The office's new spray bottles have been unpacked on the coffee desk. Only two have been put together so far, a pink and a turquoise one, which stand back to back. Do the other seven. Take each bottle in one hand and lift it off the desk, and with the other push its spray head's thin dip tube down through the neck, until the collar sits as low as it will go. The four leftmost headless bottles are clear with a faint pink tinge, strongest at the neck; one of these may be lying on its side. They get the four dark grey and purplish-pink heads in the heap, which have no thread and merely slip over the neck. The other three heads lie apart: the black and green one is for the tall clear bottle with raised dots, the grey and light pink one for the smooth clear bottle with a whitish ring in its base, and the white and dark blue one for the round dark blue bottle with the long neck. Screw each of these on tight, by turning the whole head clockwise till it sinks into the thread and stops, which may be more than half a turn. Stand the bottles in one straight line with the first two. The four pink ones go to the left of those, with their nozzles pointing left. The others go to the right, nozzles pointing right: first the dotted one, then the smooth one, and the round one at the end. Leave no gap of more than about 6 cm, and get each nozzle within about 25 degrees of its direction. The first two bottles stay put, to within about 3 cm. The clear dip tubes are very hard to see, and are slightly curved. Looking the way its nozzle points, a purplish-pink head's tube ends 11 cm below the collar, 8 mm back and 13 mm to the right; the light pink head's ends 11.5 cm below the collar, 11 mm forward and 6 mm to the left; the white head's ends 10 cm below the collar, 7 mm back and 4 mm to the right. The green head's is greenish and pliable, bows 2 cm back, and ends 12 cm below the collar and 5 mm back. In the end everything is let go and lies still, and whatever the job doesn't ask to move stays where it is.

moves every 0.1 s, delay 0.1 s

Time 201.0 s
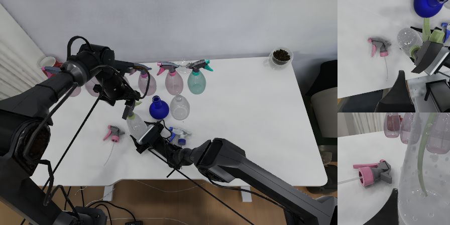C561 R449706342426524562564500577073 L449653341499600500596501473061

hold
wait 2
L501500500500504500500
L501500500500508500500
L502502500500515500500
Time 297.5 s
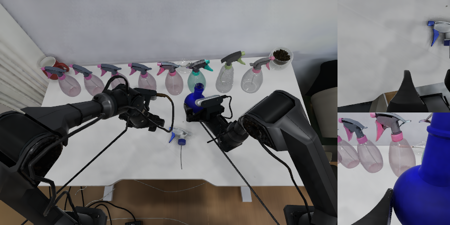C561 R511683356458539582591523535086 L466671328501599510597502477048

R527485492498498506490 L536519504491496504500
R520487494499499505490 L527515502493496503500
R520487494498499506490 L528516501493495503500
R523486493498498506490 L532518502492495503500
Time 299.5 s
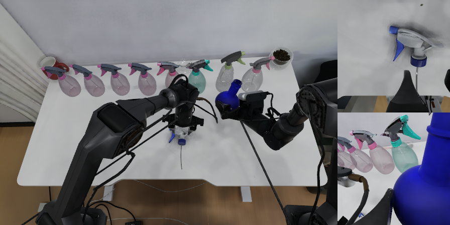C561 R539675351453542577586539531086 L495693331490599487599509487048

R497494497 L502502498
R497494497 L502501498
R497494498 L502501498
R497495498 L502501498
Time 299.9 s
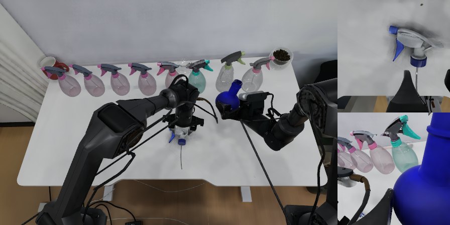C561 R539675350452542577586540531086 L495693331490599486599509487048

R498497499 L501501499
R499498499
hold
hold
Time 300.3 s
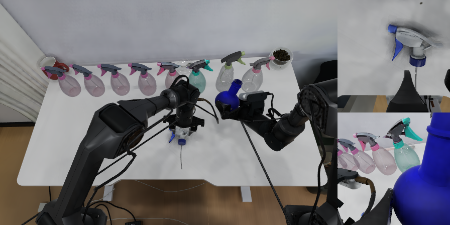C561 R538674350451541577586540532086 L495693330490598486599509488048

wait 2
L500508498
L500517497
L499530495
L498540493499500500500
L498534494
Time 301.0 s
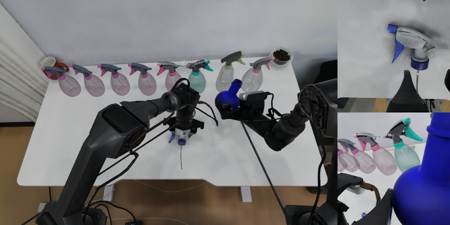C561 R538673350451541577586540532086 L495699329489598485599509488048

L498528496
L498523497
L499517498
L499513498
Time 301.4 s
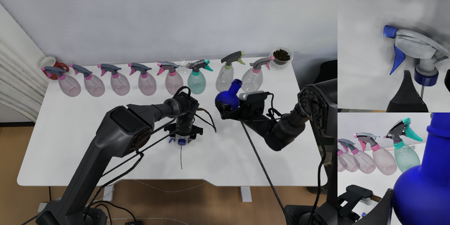C561 R538673350451541577586540532086 L494708328489598484599509488048

L499507499
L499504500
L499503500501500499460
L500503500501500499460
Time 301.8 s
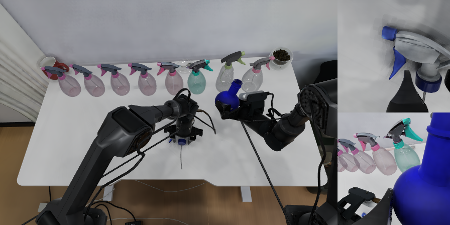C561 R538673350451541577586540532086 L494710327489598484599509488041

L499502500501500499467
L499502499500500500467
L499502499500500500467
R493492499 L499494499
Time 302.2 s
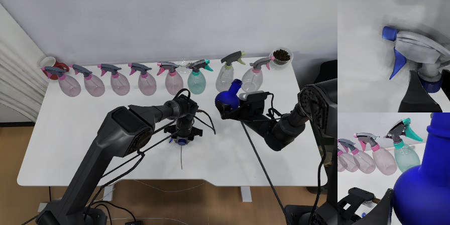C561 R538673350451541577586540532086 L494710327489598485599509488033

R487484498 L499486499
R482485496 L491474502501502501490
R481490495 L485463507502504502490
R486496496 L485466508502505502490
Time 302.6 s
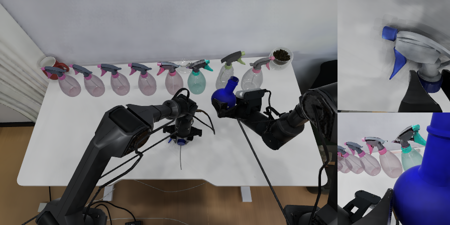C561 R534668350450539577585540534086 L493706327489598485599509488033

R491500497498502500490 L476477514503508502490
R495501498 L466487520503511503490
R495502499 L458492525504513504490
R497502499 L468493523505511503490
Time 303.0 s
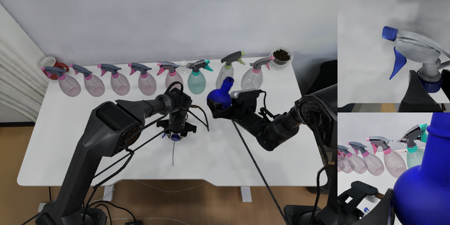C561 R530667349450540577585541534086 L486700330486598487598511481033

R496502499 L470492526506512501490
R495502499 L469491529506515499490
R494502499 L467491531506517499490
R493502498 L469485536508519496490
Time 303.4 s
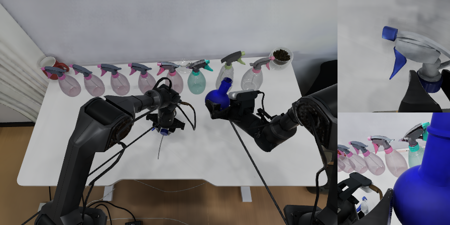C561 R529667348450540577585541533086 L476700336485598492594512469033

R492502498499502500490 L473479539510521493490
R494501499 L484481530508516494490
R494502500 L496474528509514492490
R494502500 L505468527509512490490
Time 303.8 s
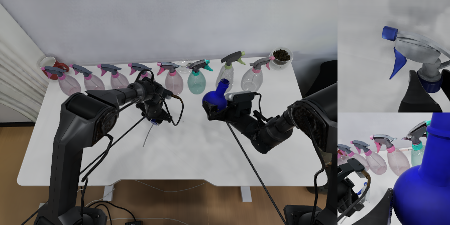C561 R526668347451540577585541533086 L468696346491600501588509453033

R494502500 L509469524509511490490
R493502500 L514466522509509489490
R493502500 L518463521509507488490
R493503500 L522459521509507486490
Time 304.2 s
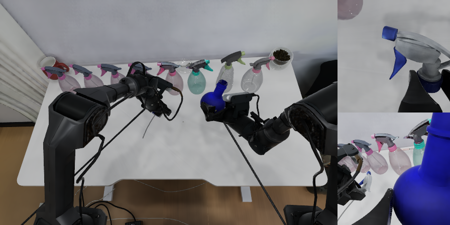C561 R524668346451540577585542532086 L472688352503600508583502444033

R495503501 L517467518507505490490
R496503501 L519466517508504490490
R495504501 L522462515508504489490
R494505500 L526457516509505487490
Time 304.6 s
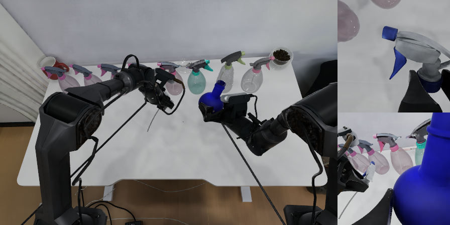C561 R523667346451540577585542532086 L479680355515598513580496440033

R495505500 L521462515508504489490
R495506500 L521461513508503489490
R494506500 L523459511507503489490
R493506500 L527454511508504487490
